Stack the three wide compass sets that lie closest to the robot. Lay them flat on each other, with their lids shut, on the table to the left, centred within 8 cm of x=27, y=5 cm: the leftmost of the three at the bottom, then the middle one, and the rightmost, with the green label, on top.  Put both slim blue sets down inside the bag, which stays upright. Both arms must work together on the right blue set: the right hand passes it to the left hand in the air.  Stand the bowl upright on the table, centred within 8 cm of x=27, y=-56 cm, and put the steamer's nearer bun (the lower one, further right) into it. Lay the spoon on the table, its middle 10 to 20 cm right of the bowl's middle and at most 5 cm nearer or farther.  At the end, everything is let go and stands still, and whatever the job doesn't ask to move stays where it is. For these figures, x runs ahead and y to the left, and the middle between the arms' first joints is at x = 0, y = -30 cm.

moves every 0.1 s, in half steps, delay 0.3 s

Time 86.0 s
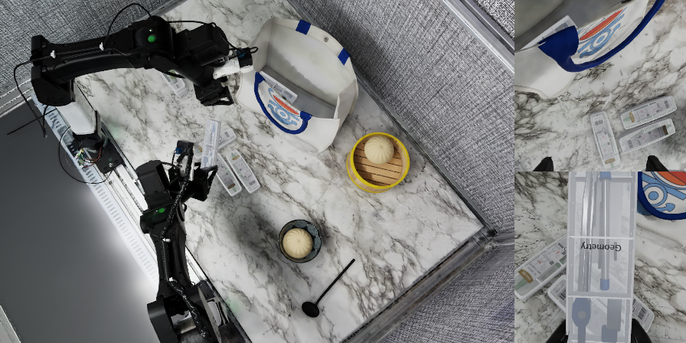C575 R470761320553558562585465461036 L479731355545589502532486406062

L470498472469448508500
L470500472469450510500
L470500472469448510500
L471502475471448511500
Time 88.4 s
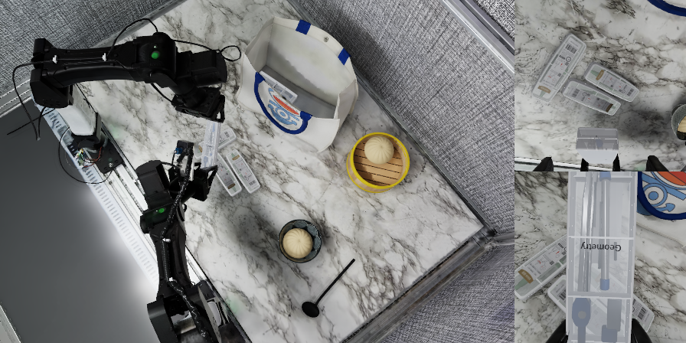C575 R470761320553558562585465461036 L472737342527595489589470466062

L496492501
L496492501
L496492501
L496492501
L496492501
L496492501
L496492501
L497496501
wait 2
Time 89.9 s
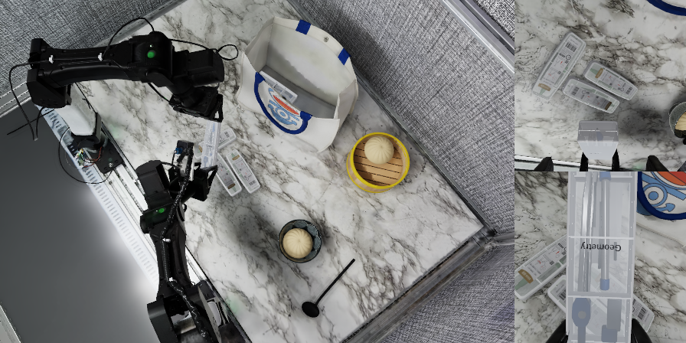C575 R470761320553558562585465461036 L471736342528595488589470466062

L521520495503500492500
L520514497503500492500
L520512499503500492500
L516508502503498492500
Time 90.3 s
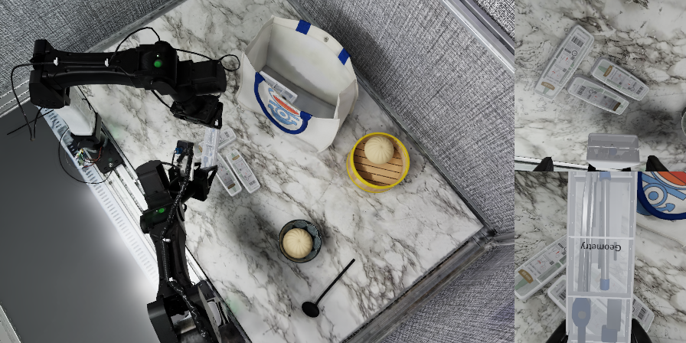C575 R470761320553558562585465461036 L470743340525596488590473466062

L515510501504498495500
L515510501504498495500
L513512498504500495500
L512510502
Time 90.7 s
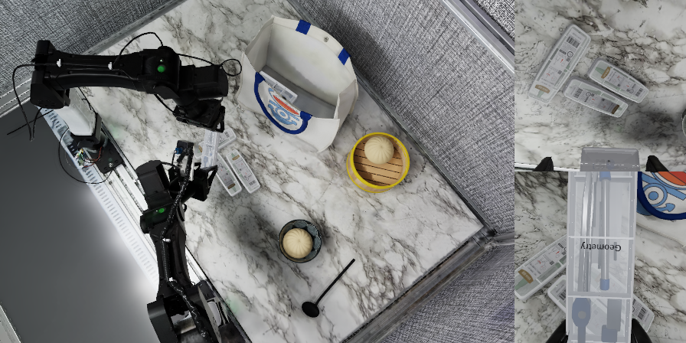C575 R470761320553558562585465461036 L471745339526596488590472466062

L511504504
L511498504504498495500
L511498506
L509500505
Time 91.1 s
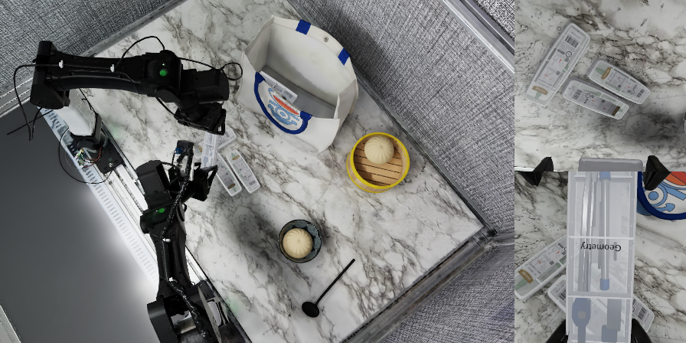C575 R470761320553558562585465461036 L472747338526596488589472465062

L509500505
L509500505
L509498505
L507500505
L507500505
L505500504
L505500504
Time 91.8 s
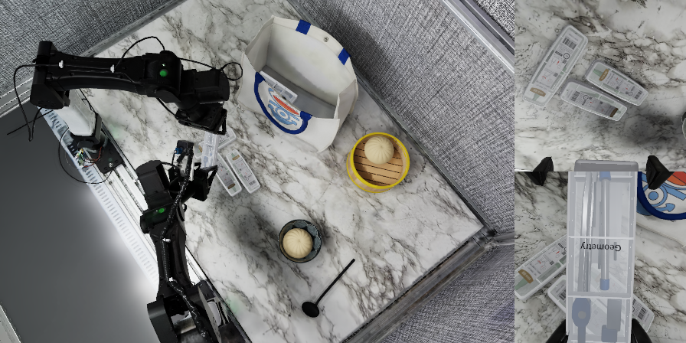C575 R470761320553558562585465461036 L472747338527596488589471465062

L505500504
L505500504
L505500504
L505500504
L503500503
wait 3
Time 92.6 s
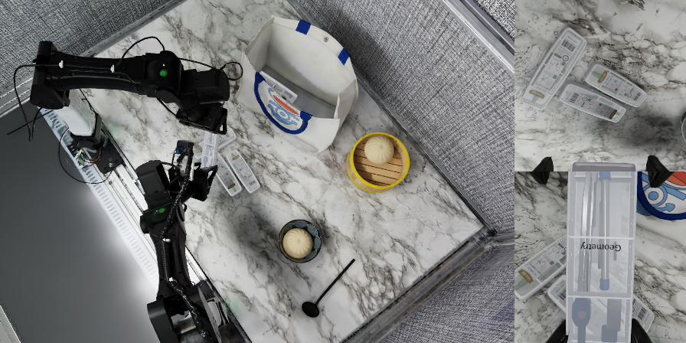C575 R470761320553558562585465461036 L473747339527596489589470465062

hold
L500500500500500500494
L500500500500500500494
L502498501500500500488
L500500500500500500488
L500500500500500500488
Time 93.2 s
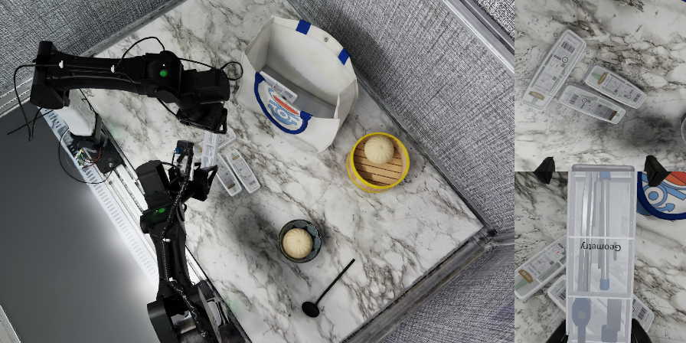C575 R470761320553558562585465461036 L473747339528596490589470465057

L500500500500500500488
L502498501500500500488
L500500500500500500488
L497500501499500502488
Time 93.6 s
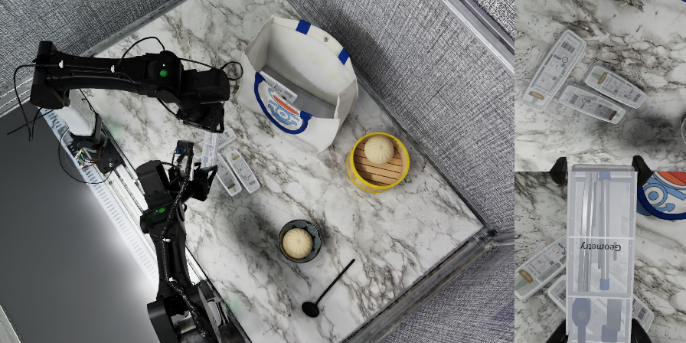C575 R470761320553558562585465461036 L473747339528596490589470465039

L497500501499500502494
L497500501500500500494
R500500500500500500528 L498500499499500502494
R500500500500500500528 L498500499499500502504
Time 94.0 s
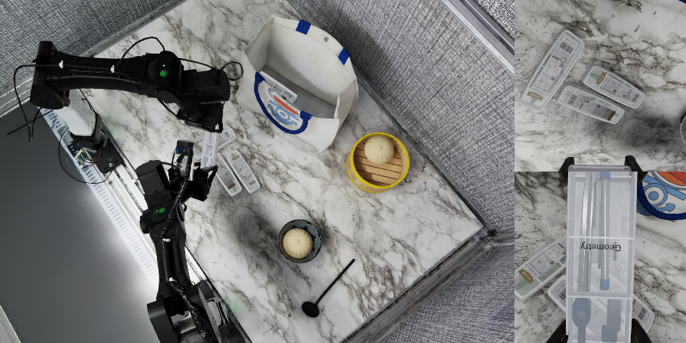C575 R470761320553558562585465461036 L473747339528595490589470465034

R500500500500500500517
hold
hold
hold
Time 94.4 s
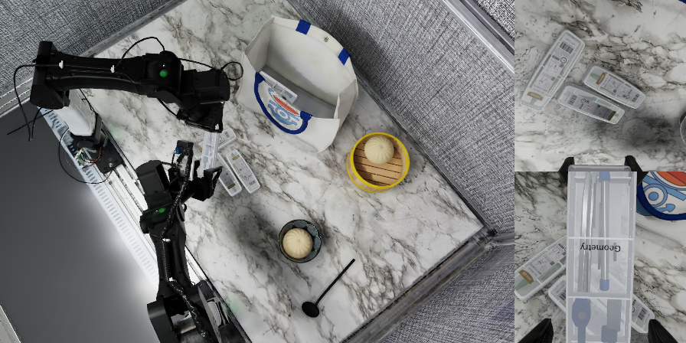C575 R470761320553558562585465461063 L473747339528595490589470465034

R488494479
R477486458
R467480433 L507472515505506491500
R468484416 L513446530512512485500
R483498424491506497500 L516438533515514482500
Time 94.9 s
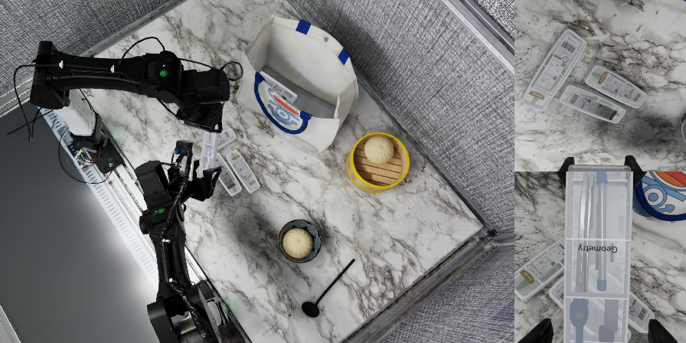C575 R468759319552557564586466461063 L473747339527596490589471465034

R494510421489508496500 L516428544520518480500
R501514420487508493500 L515426548522520480500
R501510415489506494500 L516418550524522479500
R506512417489506494500 L519414554525522477500
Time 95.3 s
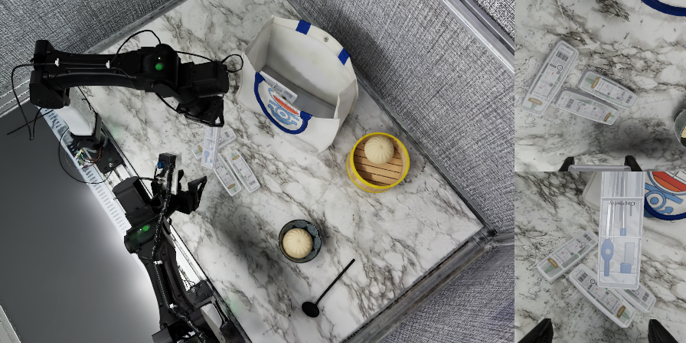C575 R461753310549556566587469462063 L475740342533594492585467460034

R516518421490508492500 L522418552527522478500
R519524422488508492500 L524424553529522478500
R521524442489508490500 L519450536522518487500
R521522452489508490500 L527456537521516488500
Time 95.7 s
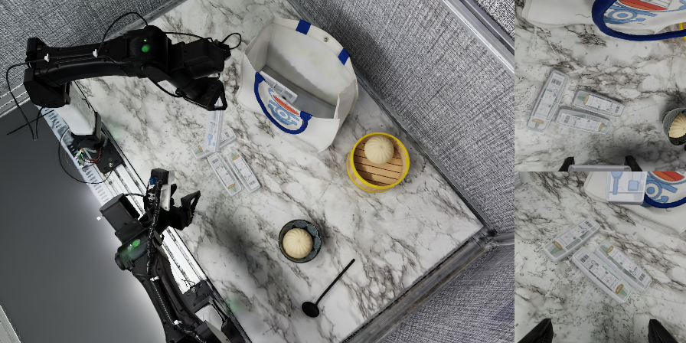C575 R457751300548557567588471462063 L477727349544590499577461450034

R522520457491506490500 L535458540522516487500
R518518455491504490500 L546444550525516483500
R518518462491504490500 L535458540520512486500
R521518471491504490500 L543454539521512484500
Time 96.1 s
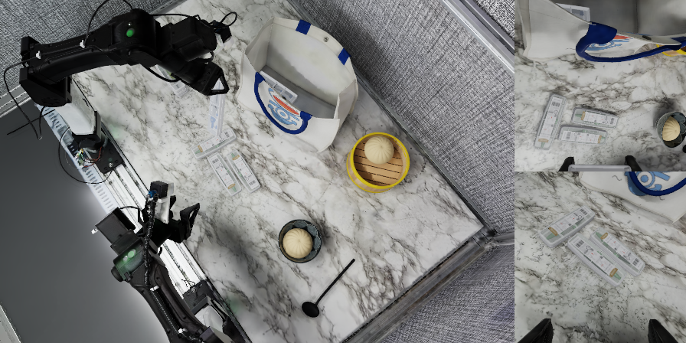C575 R458751294549558565587470461063 L480718354552585504570460441034

R522520480491504488500 L549458541521512484500
R519518483491504488500 L563444548524510479500
R518518485491502488500 L550460539519508483500
R516518485491502488500 L557466537519508483500
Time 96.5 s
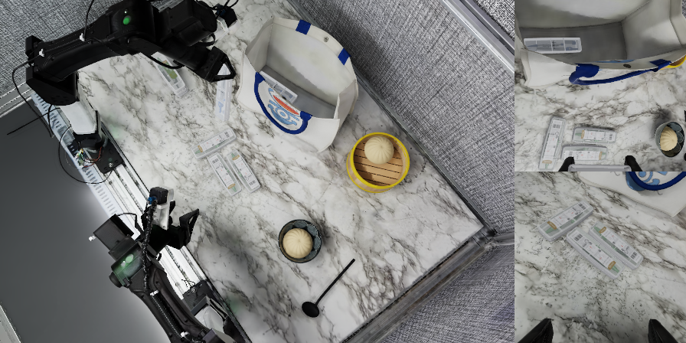C575 R458751291549558565587471460063 L485710360559580508563460434034

R515518486491502488500 L566468541519508481500
R515518486491502488500 L584462549521506476500
R515518486491502488500 L569472539516506480500
R515518486491502488500 L576480538516504478500
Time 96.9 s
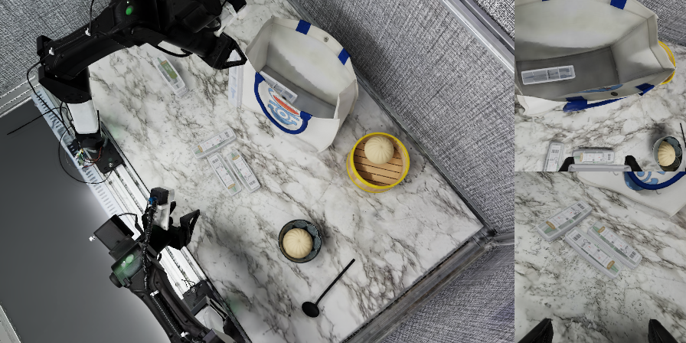C575 R458751291549558565587471460063 L491704365566574512558460429034

R515518486491502488500 L584484539516504478500
R515518486491502488500 L602486543518504474500
R515518486491500488500 L607504545517504476500
R513516488491500490500 L601522545518502481500
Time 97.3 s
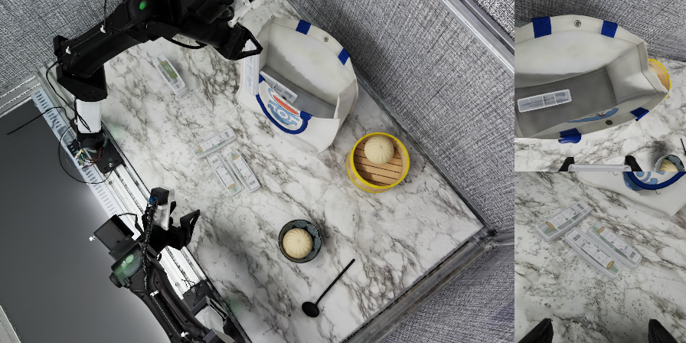C575 R458751291550558565587471460063 L500702369570569515555460426034

R510514489493500491500 L596530541517502483500
R510512491493500491500 L590542539515502486500
R510512491494500492500 L586556537513502492500
R510512491494500494500 L580568537511502498500
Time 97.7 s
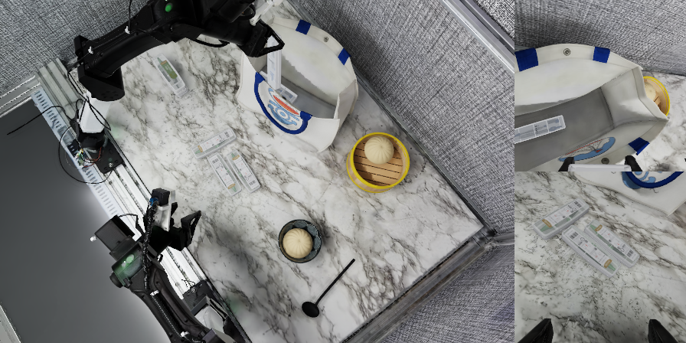C575 R459752290551558564586469460063 L512706374575564517551461424034

R510512491494500494500 L561546530510502495500
R510512491494500494500 L549546528511502500500
R510512491494500494500 L542544526513502500500
R510512491494500494500 L545562529511502506500
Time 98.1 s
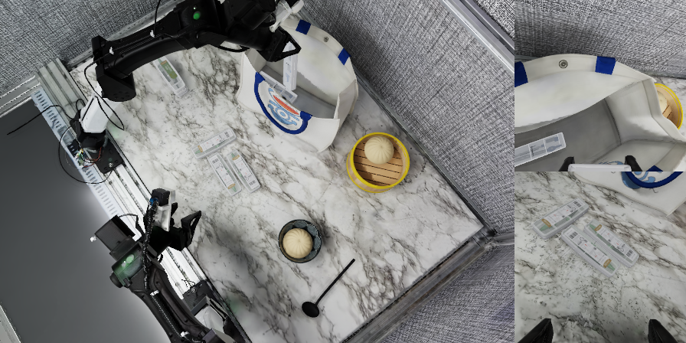C575 R459752290551558564586469460063 L522719377572566518552465422034

R507510492494500494500 L540554525509502503500
R504506495496500494500 L530564523509504510500
R503504497 L515568522509504516500
L512582526510504520500
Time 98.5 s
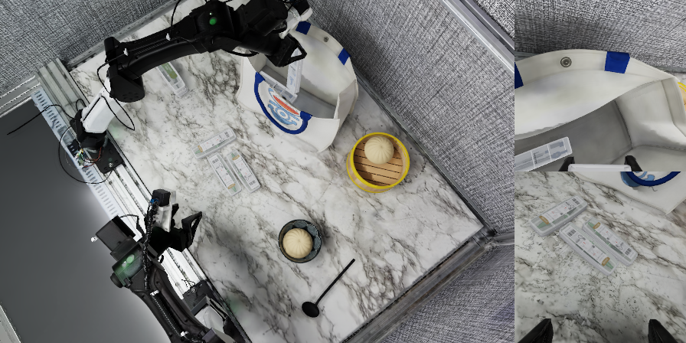C575 R459753290552558563586467460063 L526727379569569519553469421034

L511572523507504517500
L500578523507504522500
L493576521506506524500
L488584521507508528500
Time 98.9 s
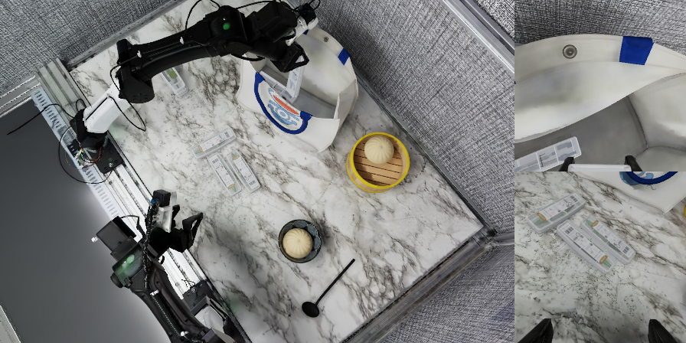C575 R460753289552558563585466460063 L527737380563575519554475420034

L493568519507506522500
L489572519507506522500
L487566519507506522500
L485566518505506521500
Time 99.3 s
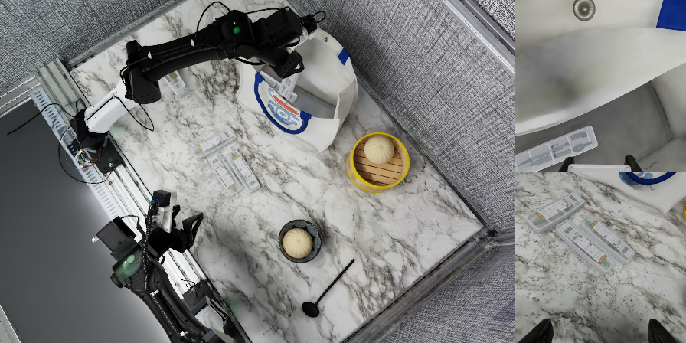C575 R460753289552558563585466460063 L524748382553583519555483418034

L487564519505506521500
L489560517504506518500
L490554516505504517500
L493544513504504512500
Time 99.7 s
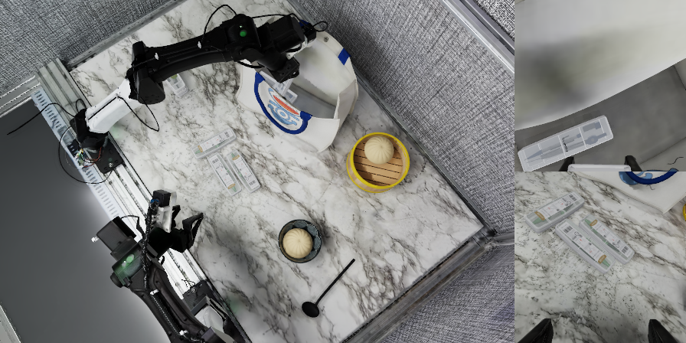C575 R460753289553558563585465461063 L522755382546587519554489417034

L495536513503504510500
L497536514503504510500
L495540513502504511500
L495542513502502511500
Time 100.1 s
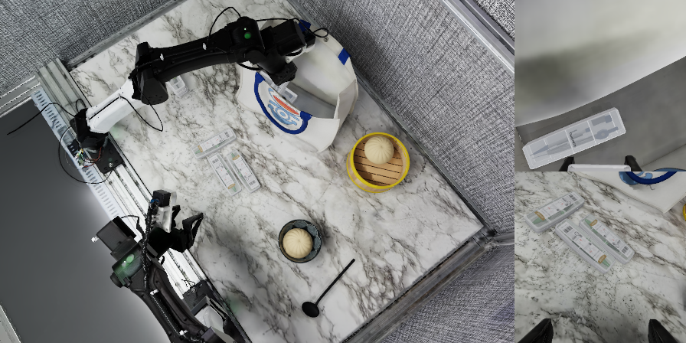C575 R460753289553558563585465461063 L520759383540590518554493416034

L497538514503502510500
L499526515504502506500
L502520513
L504518512
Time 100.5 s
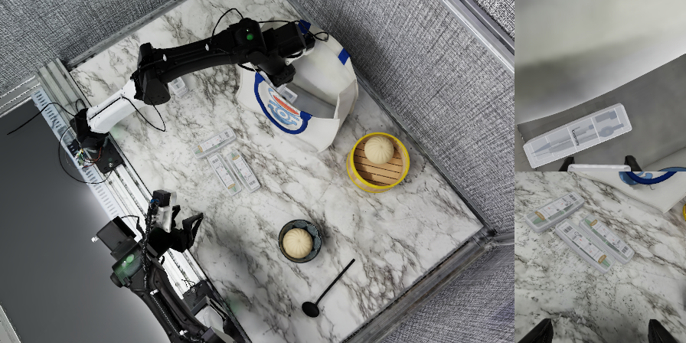C575 R460753289553558563585465461063 L518763383536592518553495415034

L504518512
L504518512
L504518512
L504518512
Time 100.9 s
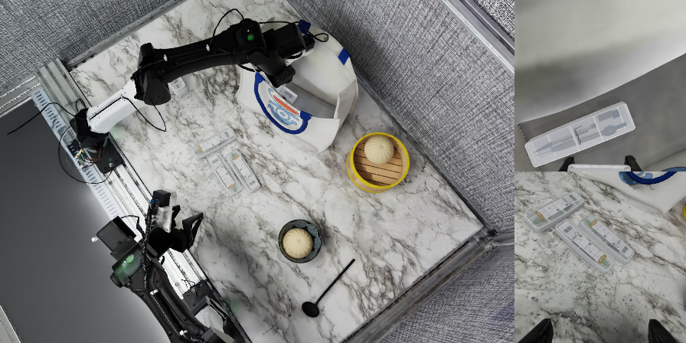C575 R460753289553558563585465461063 L518763383536592518553496415034

L505518510
L505516510
L506516508
L506516508
L506516508
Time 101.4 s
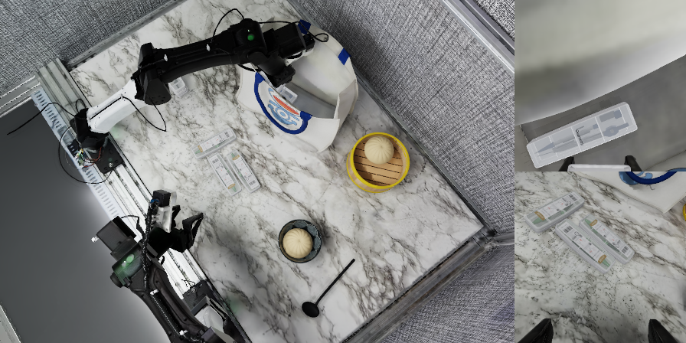C575 R460753289553558563585465461063 L518763383535592519553497415034

L506516508
L504514508
L504506506
L505502504
L503500503
L503500503
